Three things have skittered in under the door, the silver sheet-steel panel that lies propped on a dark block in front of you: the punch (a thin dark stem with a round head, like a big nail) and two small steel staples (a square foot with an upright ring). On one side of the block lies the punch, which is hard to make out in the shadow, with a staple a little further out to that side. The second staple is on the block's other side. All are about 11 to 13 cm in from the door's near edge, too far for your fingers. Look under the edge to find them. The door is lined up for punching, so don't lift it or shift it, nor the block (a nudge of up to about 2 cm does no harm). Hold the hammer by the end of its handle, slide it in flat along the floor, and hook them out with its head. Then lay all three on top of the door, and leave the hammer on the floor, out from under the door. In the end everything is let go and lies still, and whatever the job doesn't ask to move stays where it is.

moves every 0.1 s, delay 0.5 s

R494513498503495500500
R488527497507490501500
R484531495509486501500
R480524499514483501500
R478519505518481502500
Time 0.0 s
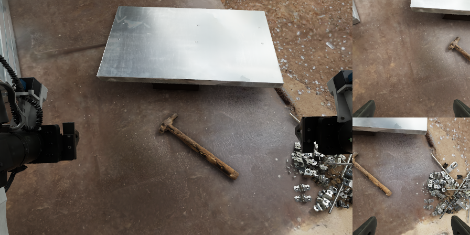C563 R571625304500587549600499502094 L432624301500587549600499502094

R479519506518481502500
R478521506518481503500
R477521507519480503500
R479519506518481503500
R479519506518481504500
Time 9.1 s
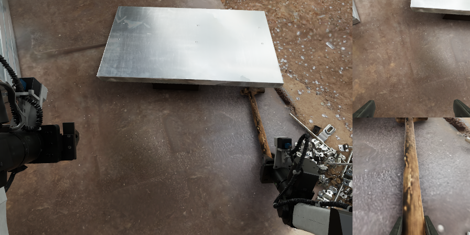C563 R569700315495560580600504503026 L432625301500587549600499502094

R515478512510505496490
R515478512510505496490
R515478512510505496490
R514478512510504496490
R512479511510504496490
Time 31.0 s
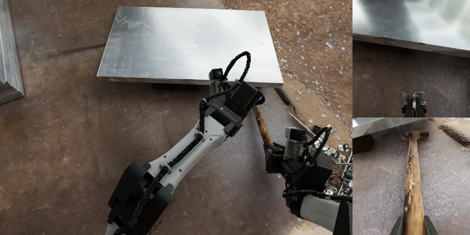C563 R569692321480550584596526507026 L522674349490572568599502512003

R500502499
R500502499 L500505499
L500505500
L500505500
L500504500
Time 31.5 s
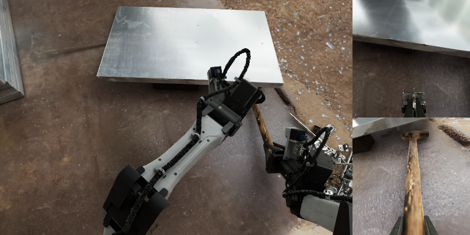C563 R569692321480550584596526507026 L521668347491572569599501512003

L500504500
L500504500
L500504500
L500504500
L500504500
L500504501
L500502501
L501502501
L501502501
L501502501
L489501511501502500500
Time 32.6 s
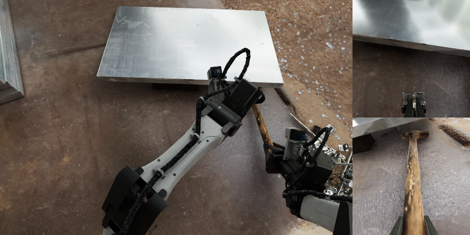C563 R569692321480551584596526507026 L520669347491573568599502511003

L478500521501504500500
L473497526501504500500
L471485532504505497500
L474477534506507496500
L480477529506508495500
L480474530507509495500
L479473531507510495500
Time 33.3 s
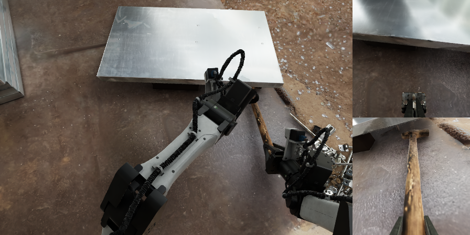C563 R569692321480551584596526507026 L512674351489575565599506510003

L481472529507509495500
L479472531507509495500
L479471532507510495500
L482470532508510495500
L481469535509509495500
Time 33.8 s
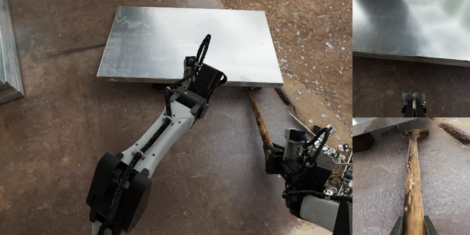C563 R569692321480551584596526507026 L501675361493576565600506504003

L481471538509510495500
L484476536508510496500
L482484537507510496500
L481492537505510497500
L483495534504510497500
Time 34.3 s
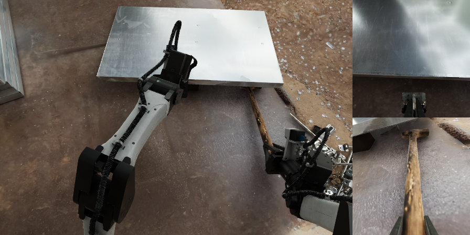C563 R569692321480551584596526507026 L488672370499576565600504497003

L485503531503509498500
L487511526502509498500
L495520519501507498500
L501525514501506498500
L505524513503504498500
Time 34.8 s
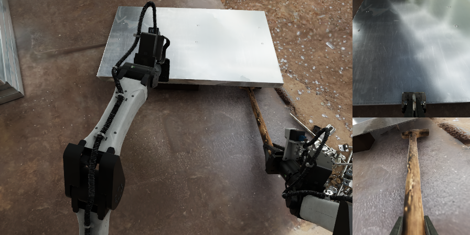C563 R569692321480551584596526507026 L475667384506572570599502490003

L507524513504504498500
L506518512504503498500
L506512511504502498500
L505504510504502497532
L505500510504502497532
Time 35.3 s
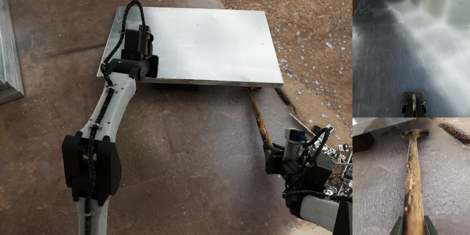C563 R569693321480551584596526507026 L471674387509573568599502485003

L505501509504502497519
L504501509503502497500
L503502507503501498500
L502503505
R504499509500504500490 L498489493
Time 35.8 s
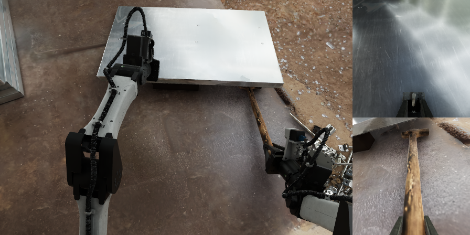C563 R569693321480551583596527507026 L472678388509573568599502484034

R507499518500507500490 L496477481
R508499519501507499490 L495476479
R508495528503506498490 L494464470
R509492536504505497490 L494458465500500500500
R510490535506505497490 L495457469
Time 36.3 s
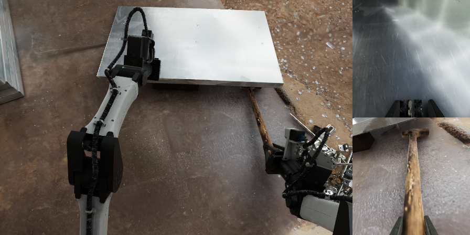C563 R569693321479551583596527507026 L473679390512571570598501483035

R510487537507504496490 L497458465503501499505
R509485538508504496490 L498467457502502500505
R509483540509504495490 L499478455
R508482542510503495490 L502474458502502500505
R507480544511503495490 L503471460504502499505
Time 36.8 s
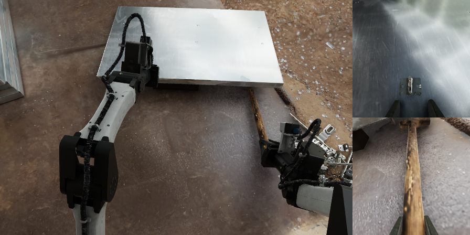C563 R567697329480556580595530503026 L472675380512572569598501482036

R507478543511502495490 L503471462505502499500
R507477545512502495490 L505470460505503499500
R506475546512502495490 L507472459505503499500
R506475545513502495490 L506475461504503499500
R505473535513501495490 L505476462504503499508
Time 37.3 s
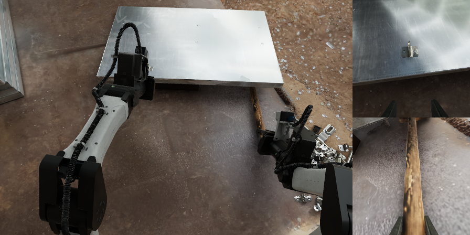C563 R567699338482558579596529501026 L469675365512575565598500482044

R507472526513501496490 L504478466504503499508
R507472521514500496490 L504480468504502500500
R506471520514500496490 L505481472504502500500
R506472520514500496490 L505482478504502500500
R504472522514495497490 L502483486503501500500
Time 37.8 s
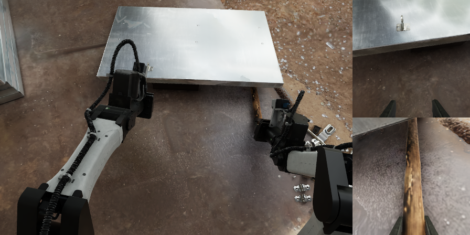C563 R567701348484560578596527498026 L470671349514575565598500479050

R502472524514489498490 L501484492503500500500
R497472525514483499490 L501485494503500500500
R494472523514479500490 L501485494503500500500
R490473519514480499490 L501485494503500500500
R486473518514479499490 L501485494503500500500
